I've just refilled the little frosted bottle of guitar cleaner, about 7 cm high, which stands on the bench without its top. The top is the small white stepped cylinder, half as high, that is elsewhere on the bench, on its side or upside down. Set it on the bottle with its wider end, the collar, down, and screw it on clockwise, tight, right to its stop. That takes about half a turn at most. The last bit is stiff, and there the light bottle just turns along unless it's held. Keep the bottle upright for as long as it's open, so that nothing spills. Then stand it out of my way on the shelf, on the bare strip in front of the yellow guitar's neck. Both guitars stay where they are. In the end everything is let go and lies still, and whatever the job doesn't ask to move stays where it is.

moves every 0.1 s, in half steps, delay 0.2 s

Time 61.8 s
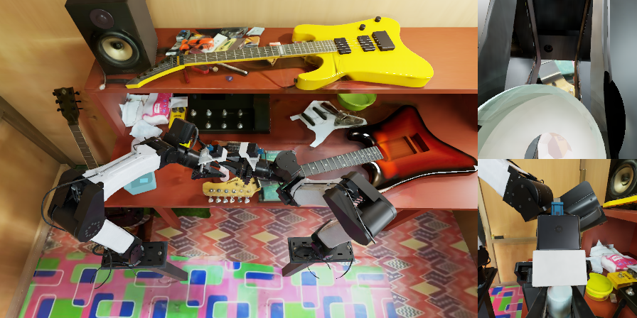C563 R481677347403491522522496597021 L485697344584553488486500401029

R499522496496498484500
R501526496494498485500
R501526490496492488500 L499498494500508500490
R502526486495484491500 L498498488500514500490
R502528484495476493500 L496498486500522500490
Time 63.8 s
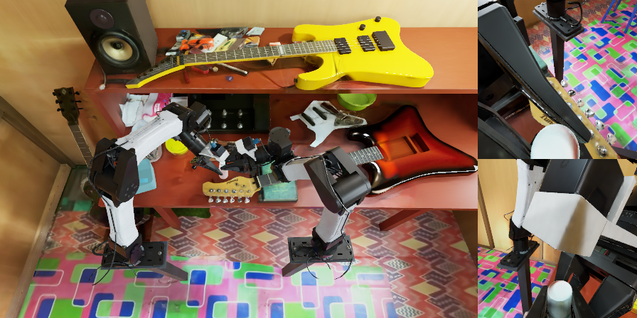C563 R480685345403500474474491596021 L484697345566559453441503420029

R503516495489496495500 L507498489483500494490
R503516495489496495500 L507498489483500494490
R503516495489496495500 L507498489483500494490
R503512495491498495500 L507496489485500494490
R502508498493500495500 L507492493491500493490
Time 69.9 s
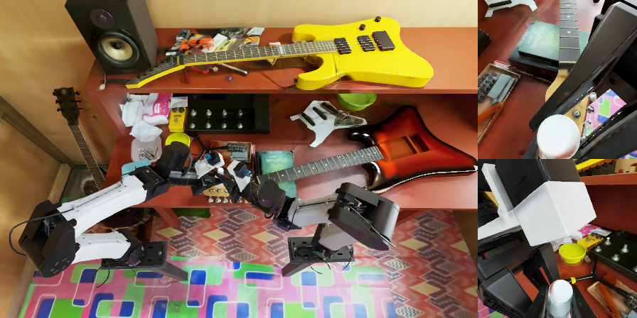C563 R480690343421505561561502579022 L481700339578559521529496405028

R505498509504504497500 L506498511506496499490
R505498509504504497500 L506498511506496499490
R505498509504504497500 L506498511506496499490
R505498507504504497500 L506498511506496499490
R505500507 L505500509506496501490
R503500506 L503500510
R503502506 L503502508
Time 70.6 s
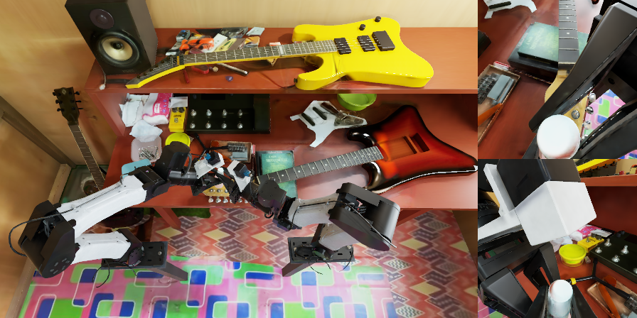C563 R480689343421505561561501579022 L481700340578558522529496404028

R503502506 L503502506
R503502506 L503502506
R503502506 L503502506
R503502504500504500514 L503502506
R503502504500504500513 L503502506
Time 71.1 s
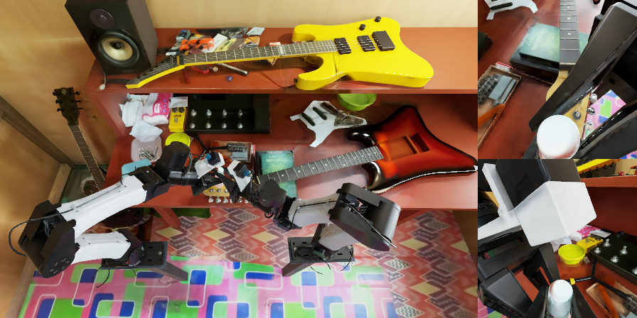C563 R481689344421504561561500579022 L481700340578558523530497405028

R500502502498502500508 L503500506
R498498498 L505496507
R498498498497498505500 L505496507
R498498498495498507500 L505496507
R493496493495490507500 L507494505503508495490
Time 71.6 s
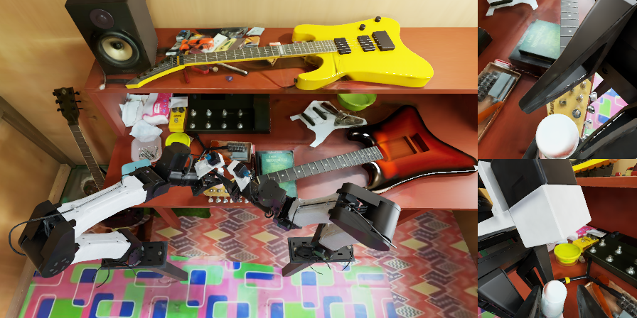C563 R481690345422505562562497578034 L481700340577559523531496405028

R490494489497482507500 L508492503505514495490
R488492486497474508500 L510490501505524491490
R487486482497466510500 L510484499505532489490
R489482481499460510500 L510480501504540487490
R491480481500454512500 L510478503504544485490
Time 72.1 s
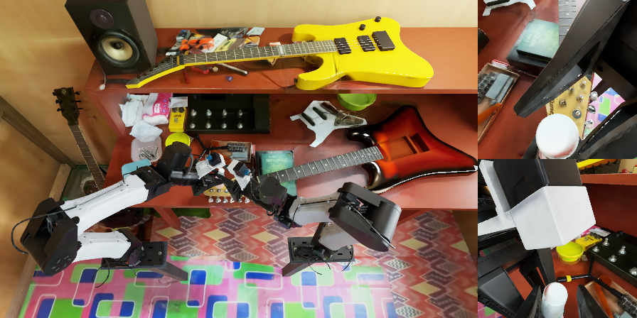C563 R481691345419507558558496582034 L481701340578559520527496404028

R491478481500452512500 L507476503504544485490
R489480479499450510500 L500480502504542487490
R487480480501450508500 L494482503503542490490
R489482479501450508500 L490484503503540490490
R491484479501450506500 L490486503501540492490
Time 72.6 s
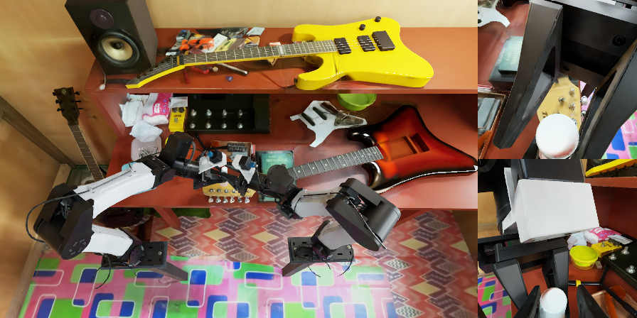C563 R482689346408505539539496592034 L485700341585552501503496400028

R493486477501450506500 L488488502501538492490
R493486477501454506500 L486490500499536492490
R492488475499456504500 L483492496497534492490
R492488473499460504500 L483492494495528493490
R490490471496464503500 L485492492497522494490
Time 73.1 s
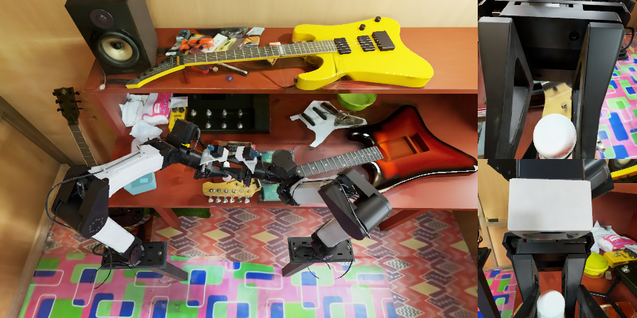C563 R482688350402503521521494598034 L487698345586548483481500402028

R489494467494468503500 L484496486495516497490
R489496463492472503500 L483498482495514497490
R488496469492480503500 L484498488494508499490
R489494477492486503500 L487494496496504499490
R489492481492488503500 L488492498
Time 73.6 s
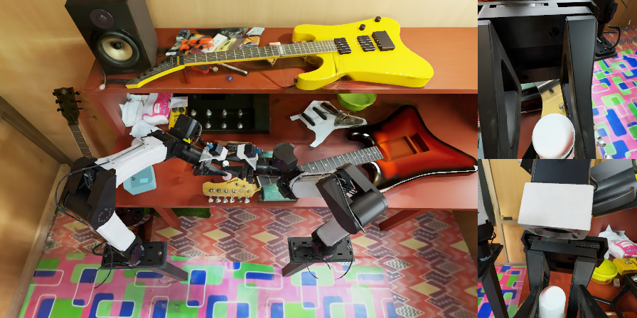C563 R482687348401503511511493599035 L486698345585547476473501404028

R492492485492490503500 L488492500
R492494489492492503500 L490494501
R495496491494494503500 L490496503
R497500492496496501500 L492500503
R497500492 L494502503
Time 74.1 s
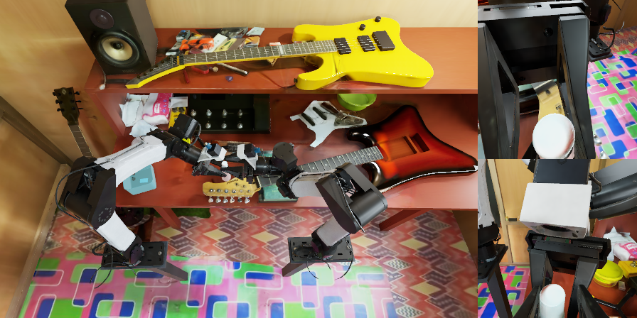C563 R482686348400502508508494599035 L486697344585546474471500404028

R497500494 L497502505
R497500494 L499504504
R499500496 L499504504
R499500496 L499504504
R499500496 L499504504
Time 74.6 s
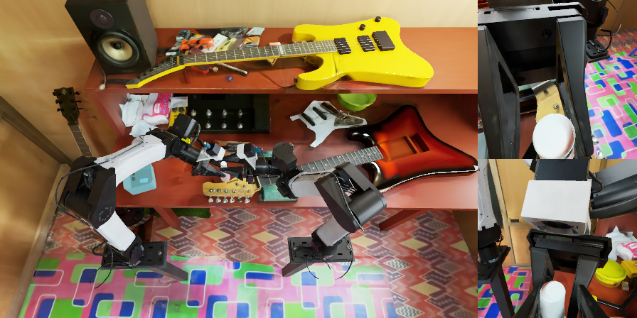C563 R481687347400502507507496600035 L485697344585545473470499405028

L499504504
L501504504
L501504504
L500504502
R501498496 L501504504
R501496496 L501504504504500501490
R503494493500498502500 L501502504
R505492493 L500502502506500499490
R505494495
R503494495
R503494495502498502495 L497504496
R503494495502498502495 L497504496
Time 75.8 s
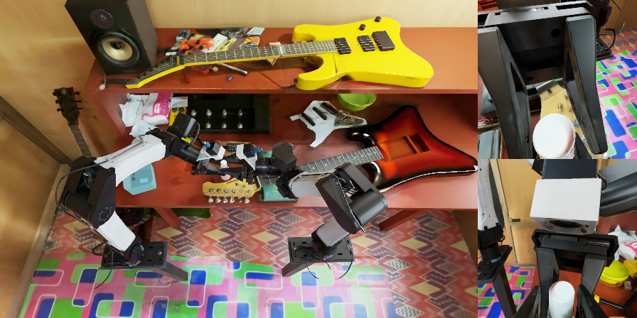C563 R481687346400502507506497600035 L485697345586545475471501404028

R504494497502498502494 L497504494
R506490499505500503494 L495504493
R504488499505500503494 L495504495
R504488499505500503494 L493504497
R504488499505500503494 L495502497
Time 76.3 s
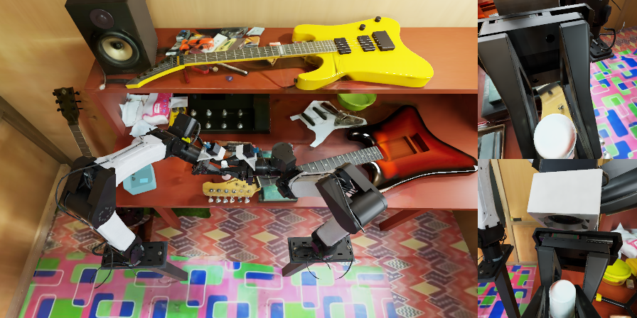C563 R481687346400503506506498600025 L486697345586545474470503405028

R504488499505500503494 L496502499
R502490500505500503495 L496504499
R502492500505500503495 L494504501
R501498504505506503507 L497504507499494504490
R501504508505512503500 L497504510499488504490
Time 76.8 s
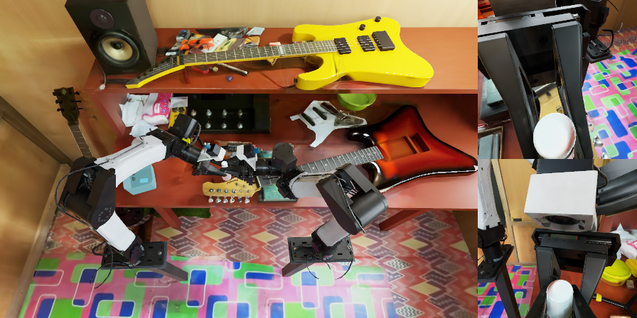C563 R481687346400503506506497600021 L486696344586544474469503405028

R502506514502522502500 L498504514499478504490
R501508518500530500500 L497504519499470504490
R503506522500538500500 L497500523498462502490
R506502527500544500500 L500496526500458502490
R508500529500548500500 L500496530500456502490
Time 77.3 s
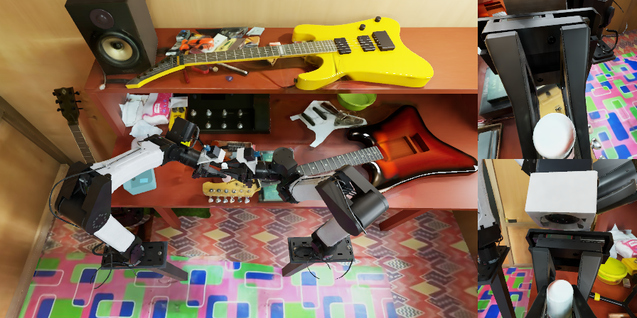C563 R481688345401501512512496599021 L486697343587544479476502403028

R511498533500550498500 L501494534498452502490
R512498539500554498500 L501498538498450502490
R512500541500556498500 L499502538499448504490
R511502535500552498500 L499506535499450504490
R513502533500552498500 L497506533499450504490
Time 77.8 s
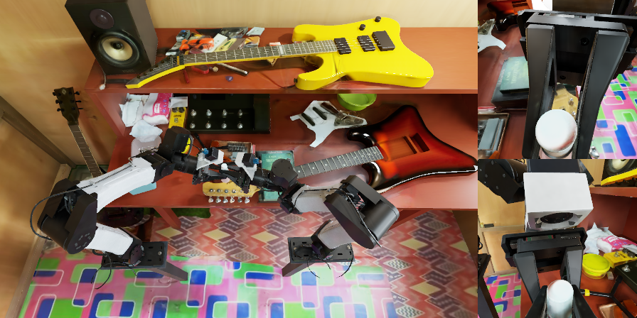C563 R482686345405501531531496595021 L485696342590544497496502400028

R512498529500546498500 L499506533501454504490
R512498529502544498500 L499504533501454504490
R510498527502536498500 L501506532501460504490
R505498523504530499500 L500506528498466502490
R505492523504526499500 L502502528498472500490
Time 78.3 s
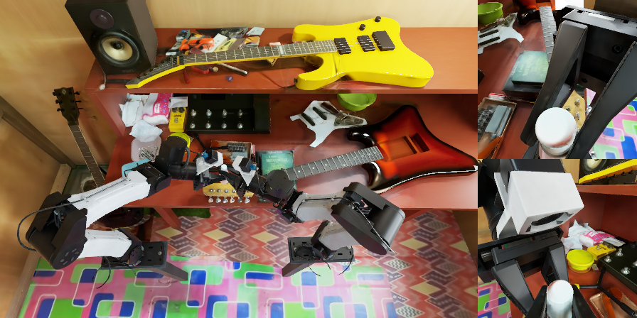C563 R482687345412502548548498588021 L485697341589545513513502401028

R505490521506520501500 L504498526498478498490
R505488521506516501500 L504496526498480498490
R505486520506514501500 L503494524498484498490
R505486518506514501500 L503494522496484499490
R505486518506512501500 L503494522496484499490
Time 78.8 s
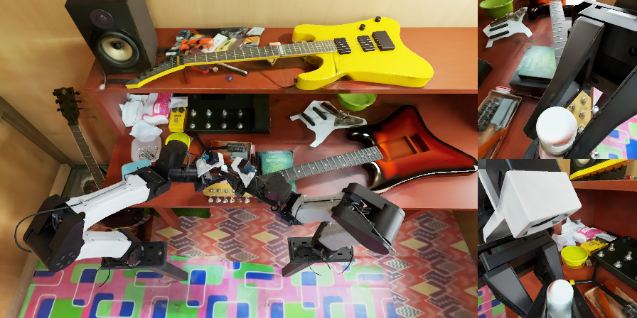C563 R482688345416504554554498584021 L484698342587546519520503402028

R503486518506512501500 L503494520496486499490
R502486514506510501500 L503494518495488497490
R500488512506506501500 L504494514495492497490
R499490508506504501500 L503496508498496498490
R497492505 L503500504
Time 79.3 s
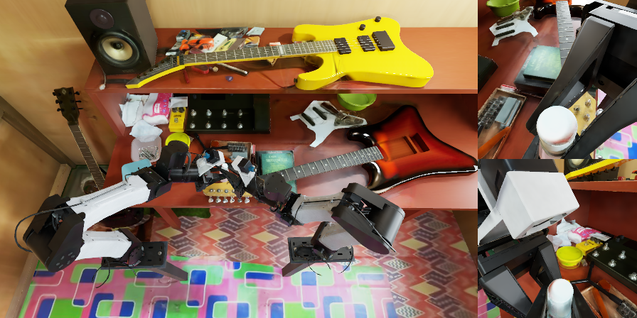C563 R483688347418503558558498582021 L485697343586546523524503403028

R496492501
R496494501
R496492499
R495492497
R495492497
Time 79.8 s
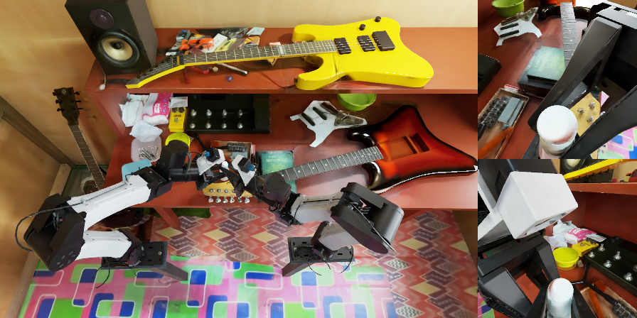C563 R483688348420503560560497580021 L485697345585546525527503404028

R495494497
R495494497
R495494497
R495494497
R495496497 L501502496
R497496496 L499502496
R497496494500496500490 L499504496498502500531
R497498494 L499504496498502500530
R497498494 L501502496498502500526
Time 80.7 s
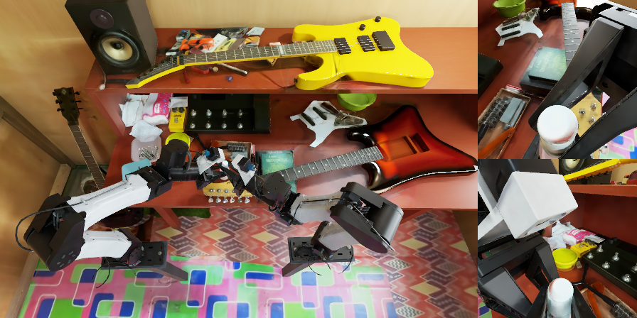C563 R483687348420502560560496580021 L485697345585546526527503404029

R504514497492500499490 L499500494506506501500
R508524499488502498490 L499498494510508501500
R508524499488502498490 L499498496510508501500
R508524499488502498490 L487500492508506501505
R508524499490502497490 L472502490506504501505
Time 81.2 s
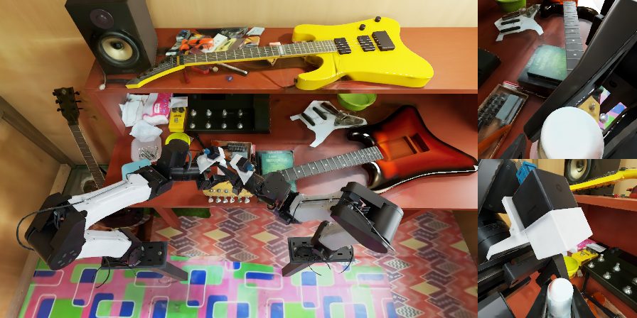C563 R482683348419498558558492581020 L485697345585546525529498404057

R506520499492502497490 L445502484
R504514501 L424504475
R507490505 L429504472502500498500
R510470511 L445504471501500496500
R521444523500510498490 L462508473499500494500
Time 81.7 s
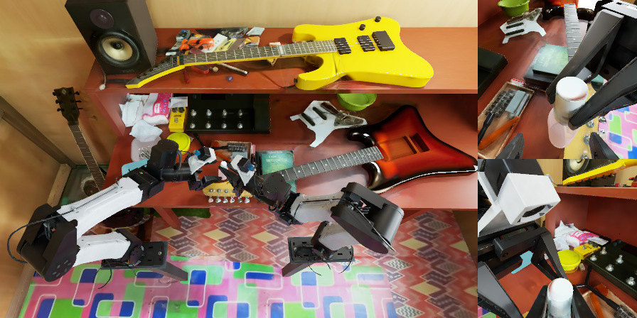C563 R483686347419502558558496581020 L477695344586544527529503404061

R529428536499518494490 L467508479499498494500
R528432542499520492490 L471506482
R535440550496524488490 L474504486499496494500
R538458553492526483490 L474504486499496494500
R542456557491528481490 L472506486497496494500
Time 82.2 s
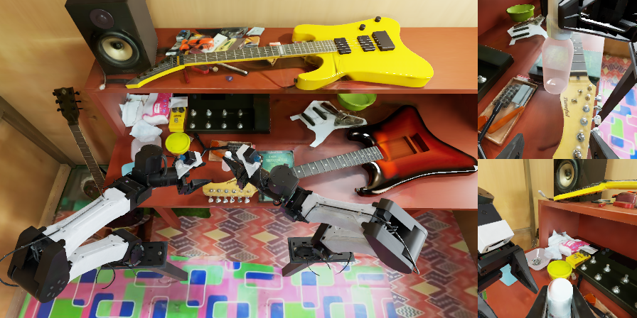C563 R487673350422499563563496578020 L470693341587540530531503405061

R532466542494520485490 L478504489497496496500
R533462544496518488490 L480504491497496494500
R533460550496518488490 L480506489495496495500
R539442559499520490490 L474506490495494495500
R529444544501514494490 L481504493495496495500
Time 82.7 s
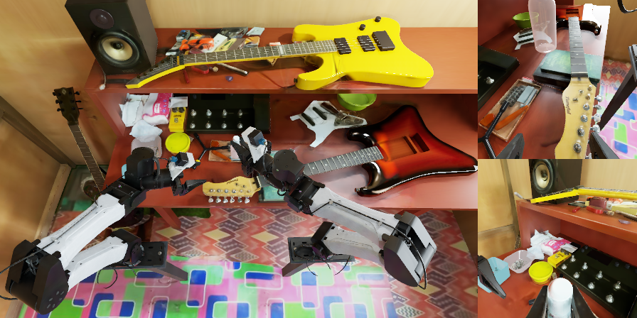C563 R494665358432507573572496569020 L467691340588536532533505406061

R527446545501512496490 L482504490495496495500
R529452548501510494490 L483506492493496495500
R535438560501512496490 L479502493495494495500
R523448545503508495490 L483504492495496495500
R518450542501506496490 L483506492495496495500
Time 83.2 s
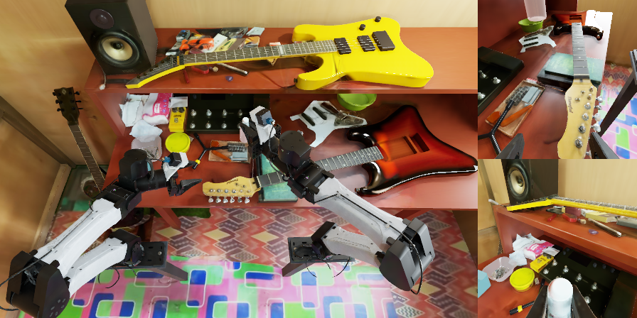C563 R502655368441509580580496560020 L463689340588532535536505407061

R521452546501506494490 L483506492493496495500
R529438561501508496490 L479502495493494493500
R523448545504506497490 L483504494493496495500
R519450546504506497490 L483504492493496495500
R520454552501506496490 L483504492493496495500
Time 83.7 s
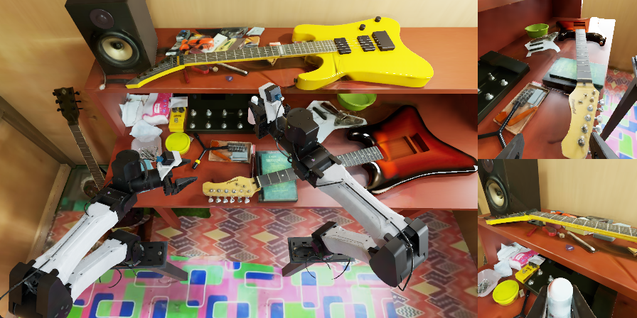C563 R509643379448509585585496553020 L460685341588527539539505408061

R525444565501510496490 L479500493495494493500
R525450577503508495490 L477498493495494491500
R518464582 L475498493495494491500
R510482569 L481500495493494493500
R505492574501498496490 L481500495495496493500
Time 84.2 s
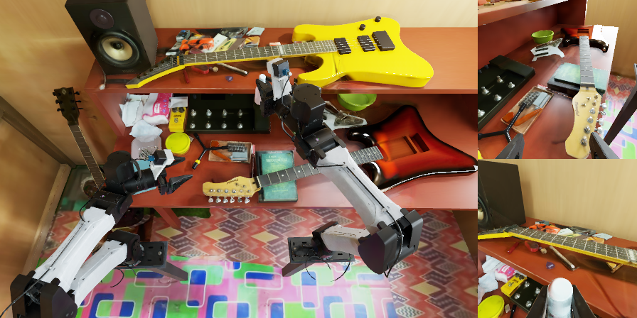C563 R513635389453509588588496547020 L457682341588523542542505409061

R503490576 L479498493495496491500
R504480568506498497490 L479500495495494493500
R503484566508498497490 L481498493495496491500
R502484556508498499490 L483500494493496491500
R502482556510498499490 L481502497493496491500
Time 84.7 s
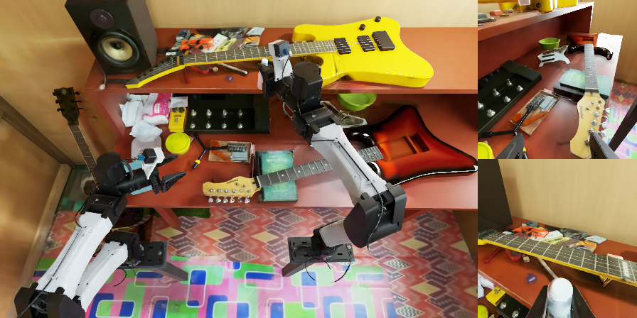C563 R515637403455513588589496546020 L453678341587518546546505411061

R503486550510498499490 L481500497493496491500
R500486542510498499490 L481498495495496491500
R499484536512498500490 L483498496497496492500
R500478528514498500490 L489502495495496495500
R502478526514498500490 L490504497495496495500
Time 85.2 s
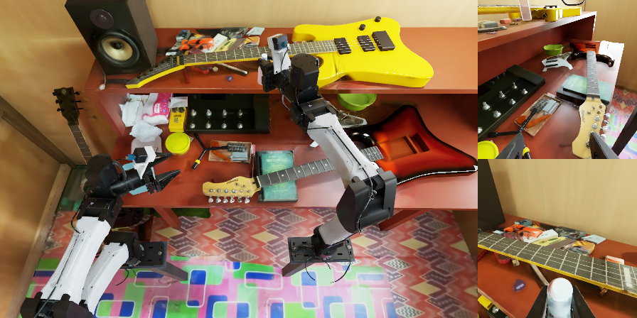C563 R515640411455515588589497546020 L449675341586514549549503413061

R502480526512498500490 L488502498497496494500
R502484528512498500490 L486502500497496492500
R500488530512498498490 L486500498497496492500
R502486530512498498490 L488500498497496494500
R501480524512500498490 L492502497
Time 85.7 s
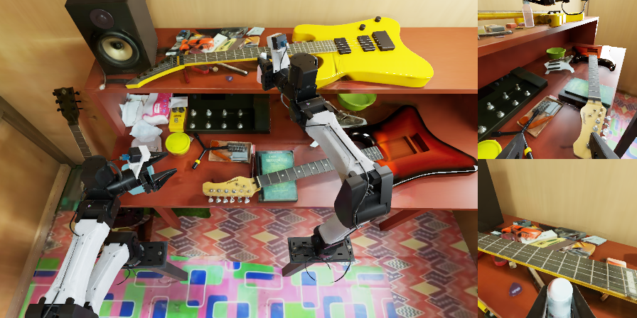C563 R515641414454514588588497547020 L447673341586511550551501414061

R503474520512500500490 L496506499
R502470516512500500490 L498508500
R502470516512500500490 L498510500
R502472516512500500490 L496510501
R502474516512500500490 L496508501
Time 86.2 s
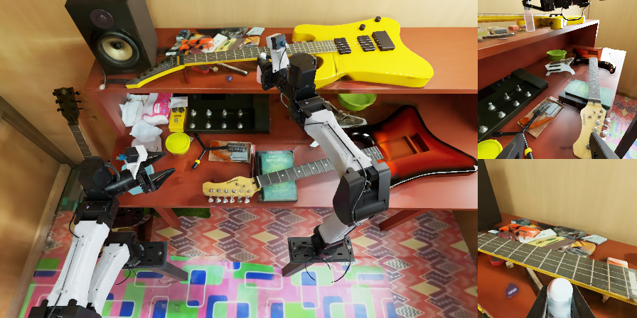C563 R515643415454514588588497547020 L446672340585510551551501414061

R504480512510500499490 L498508500
R503488508506498499490 L498506500
R501494504
R498498500
hold
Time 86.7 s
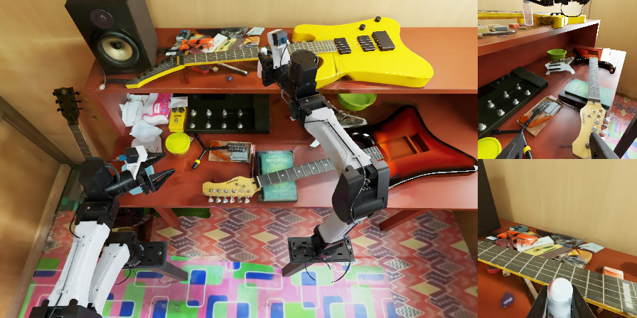C563 R515639417454510588588495546020 L446673340585510551552499414061

R500504498
R500504500
R500504500
R500504500
R500504500
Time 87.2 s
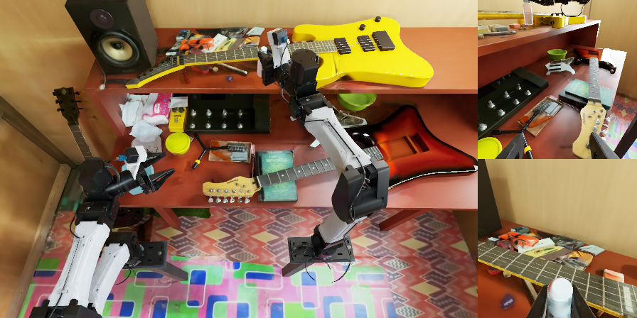C563 R515639417453509588588494547020 L446673340585510552552499415061

R500504500
R500504500
R498514502496502499490
R499524504493502497490
R499526504493502495490
R499532504493502495490
R498532502491502493490
R496536503491500493490
R498540502491502495490
R498540502491502495490
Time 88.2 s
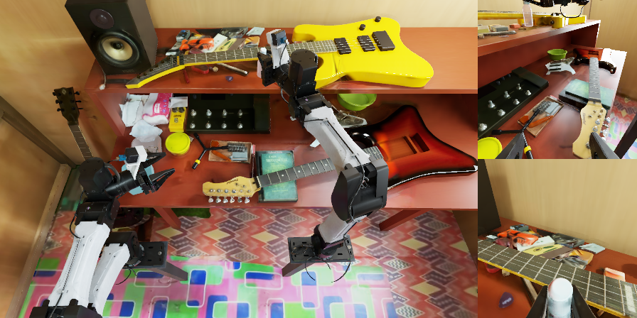C563 R515640418453511588588494547020 L446673340585510552552499415061

R500540500493502497490
R500542502493502497490
R500536502493502497490
R500524500
R500518500
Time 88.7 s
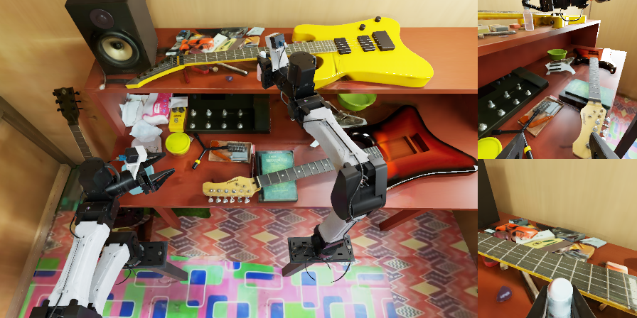C563 R515644418453513587588494548020 L446673340585510552552499415061

R500516500
R502516500
R502516500
R502516500
R502510500
R502510500
R502510500
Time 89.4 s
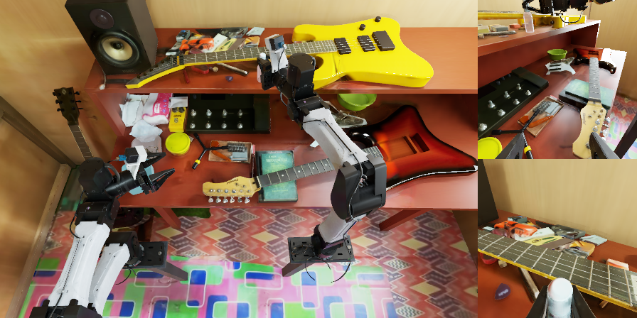C563 R515645418454514588588494547020 L446673340585510552552499415061

R502510500
R502510500
R502510500
R502510500
R502510500
R502510498
R502510498
R502510498498500498537
R500510500496500499537
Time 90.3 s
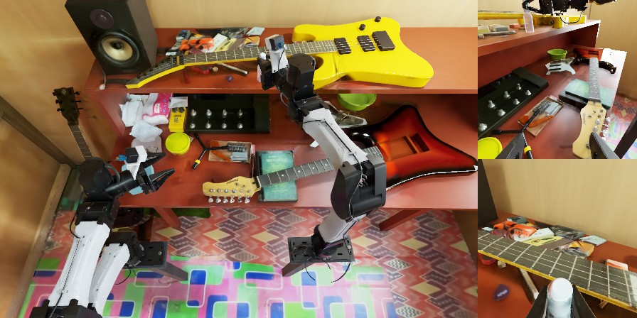C563 R515645418454513588588493547020 L446673340585510552552499415061

R500502498498500500523
R496480499
R496474501507498503500
R496474501508498503500
R507470479507498503500
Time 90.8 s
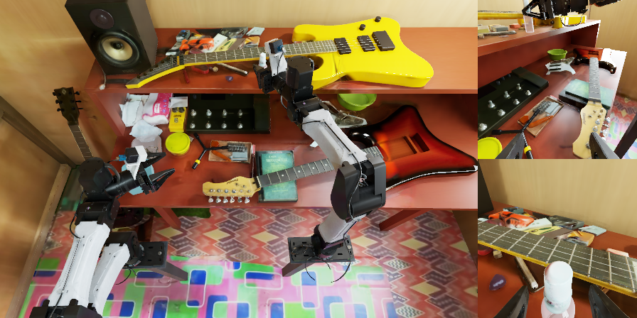C563 R516650418456518588589494546056 L446673340585510552552499415061

R520468459507498503500
R533464433507498503500
R538462416507498503500
R532468439505498503500
R530478441
R528494443
R531506437494496499500
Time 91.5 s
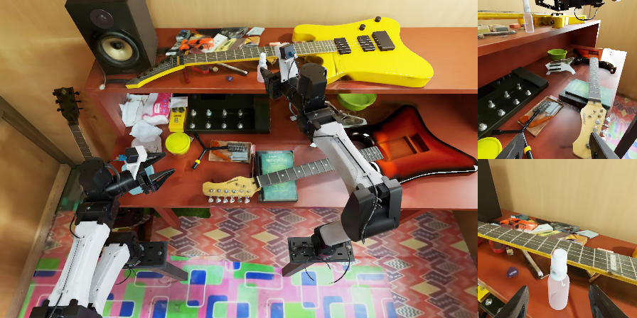C563 R521642407456513589589493545056 L446673340585510552552499415061

R523500452
R518496457
R515504464496496499500
R515512464493496497500
R515508465494498499500
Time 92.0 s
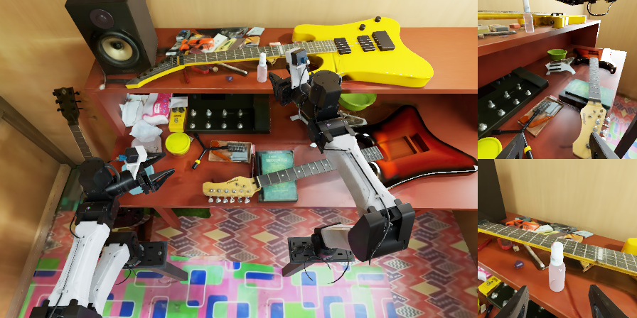C563 R526639398455512589589493546056 L446673340585510552552499415061

R512506470
R510508474
R511510478
R509512479496496499500
R509510479
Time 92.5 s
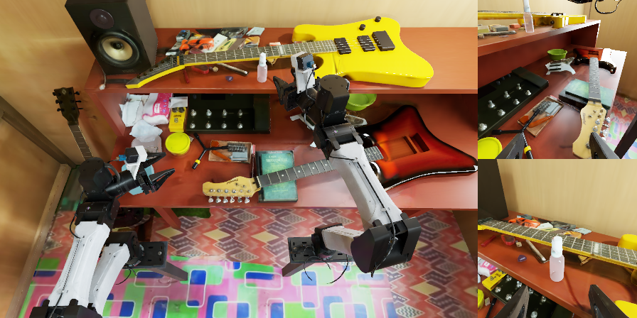C563 R529638393455513589589493546056 L446673340585510552552499415061

R507508479
R504508485
R501510490
R499512492
R499514494
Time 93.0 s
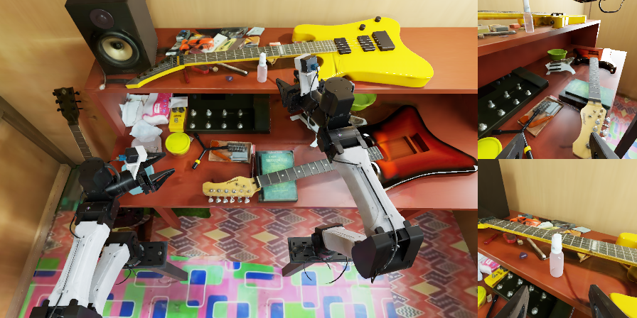C563 R530637390455513588589493546056 L446673340585510552552499415061

R501512494
R501510494
R501504496
hold
hold
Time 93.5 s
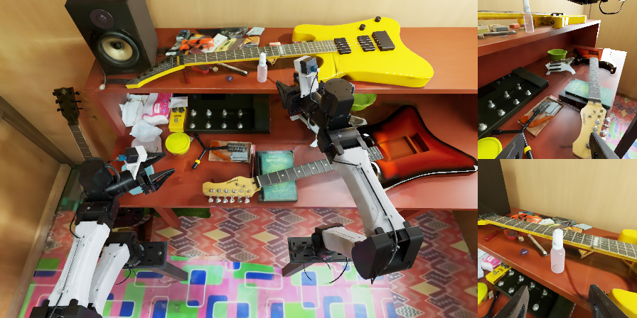C563 R531639390454515588588493547056 L446673340585510552552499415061

hold
hold
hold
hold
hold
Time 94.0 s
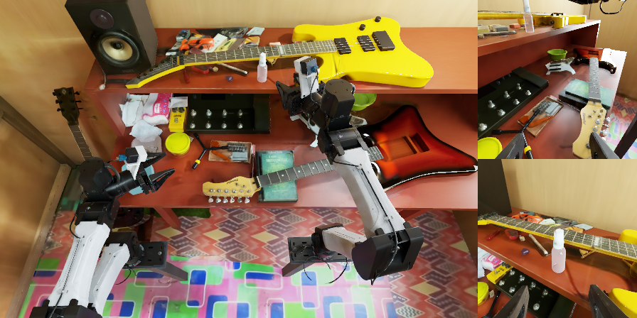C563 R530639389454514588588493547056 L446673340585510552552499415061

hold
hold
hold
hold
hold
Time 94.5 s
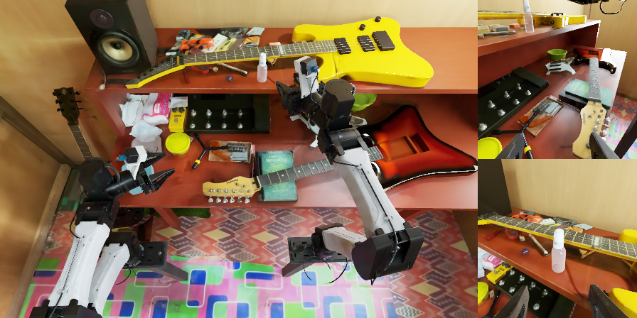C563 R530639389454514588588493547056 L446673340585510552552499415061

hold
hold
hold
hold
hold
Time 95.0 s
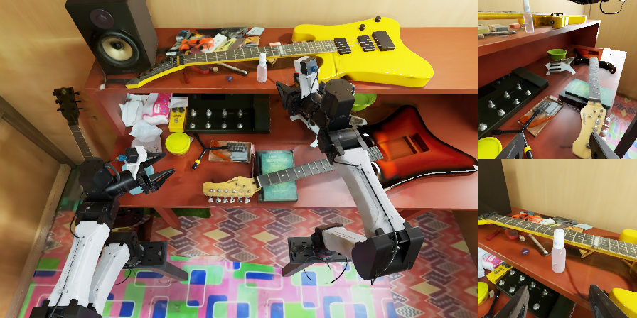C563 R530639389454514588588493547056 L446673340585510552552499415061

done
